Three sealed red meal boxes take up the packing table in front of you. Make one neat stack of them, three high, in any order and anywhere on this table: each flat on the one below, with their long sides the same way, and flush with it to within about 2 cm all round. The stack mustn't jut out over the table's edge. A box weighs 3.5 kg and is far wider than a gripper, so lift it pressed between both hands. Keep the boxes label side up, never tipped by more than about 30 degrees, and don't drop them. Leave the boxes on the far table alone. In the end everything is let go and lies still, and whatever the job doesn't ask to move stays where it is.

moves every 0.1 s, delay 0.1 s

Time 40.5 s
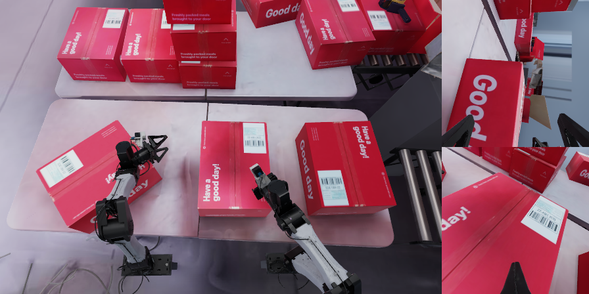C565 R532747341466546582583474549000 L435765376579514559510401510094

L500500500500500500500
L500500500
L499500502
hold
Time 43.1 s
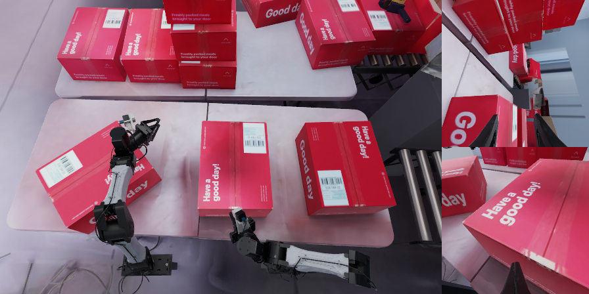C565 R508762301453539579587508549000 L430742390563511576522402496037

R517508486497515520500 L512423502527493510483
R525510498500517514500 L519427500527493510475
R530513505503519509500 L525432498525493509484
R536514514506521502500 L539442496523495509495
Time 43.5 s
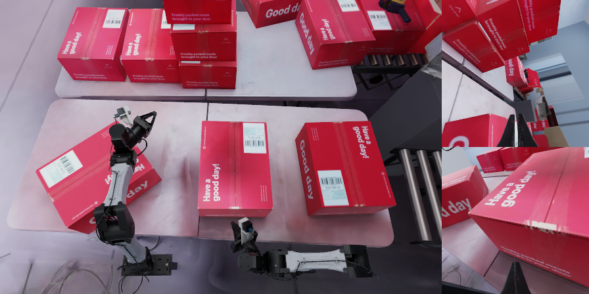C565 R512767295454534582589522541000 L429732394555504583531406484003

R540516519508522497500 L550449494520496508500
R541515520510520492500 L556458491518497507500
R541514519511519490500 L557464488516498506500
R538510518510517490500 L551468486515498505500
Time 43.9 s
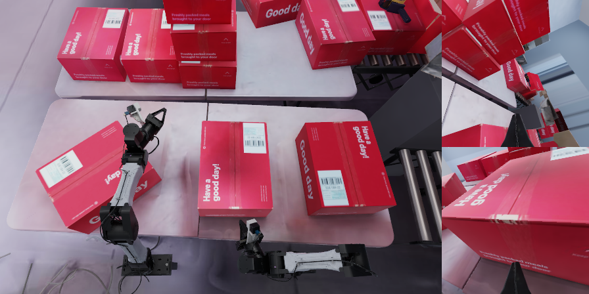C565 R521773298468530590595518527000 L441728396552500586538410477000

R537507517511516490500 L549475483512498505500
R537505515511515490500 L549480481511498504500
R537505514511514489500 L551481479510498504500
R537503513512514488500 L552481476511499504500
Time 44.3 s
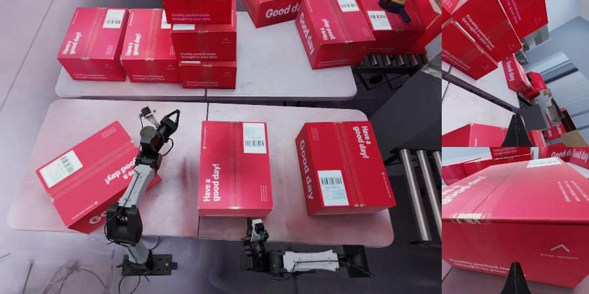C565 R529776301482526595598508516000 L455730394550501587544413475000

R537501512512513488500 L551479475511499504500
R536500510513512488500 L549479474511498503500
R527497508510510491500 L547479472511498503500
R518495505508507493500 L546480469510498503500
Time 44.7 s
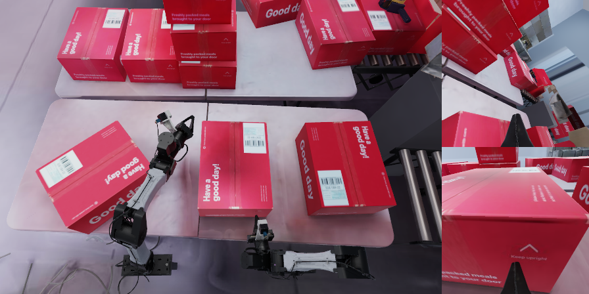C565 R538778303493519598600498507000 L469734390549503587549416475000

R511493504506505496500 L545480468510499503500
R509494503505504496500 L543479466510499503500
R509495503504504496500 L542479464510499503500
R508495503503504497500 L541480463510499502500
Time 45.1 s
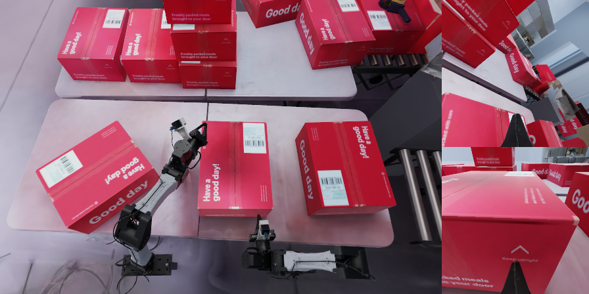C565 R540778304496516599600496505000 L482738383548505588555420475000

R508495503503504497500 L540481462510499502500
R508495502503504496500 L538481460510499502500
R507495502503503497500 L536482460509499502500
R507494502503503498500 L534481458509498502500
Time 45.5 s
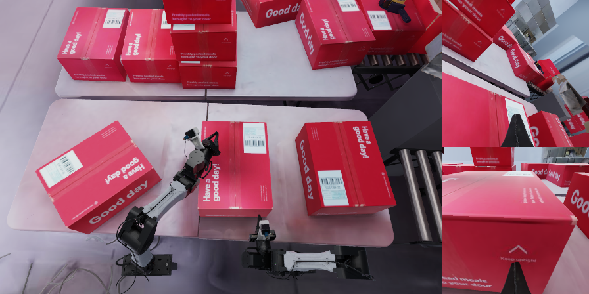C565 R540778304496516599600495505000 L494742374547507588560425474000

R506493502504503499500 L532481457509498502500
R506494502504503498500 L530481456509499501500
R506494502504503497500 L528482455509499501500
R506495502503503497500 L526483454508499501500
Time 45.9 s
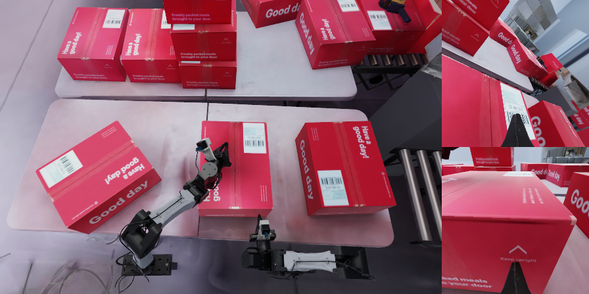C565 R540778304496516599600496505000 L504745364545508589566430473000

R507495502503503497500 L525483454508499501500
R507495502503503497500 L523483452508499501500
R507495502503503497500 L522483450508499501500
R506495502503503497500 L519484451507499501500
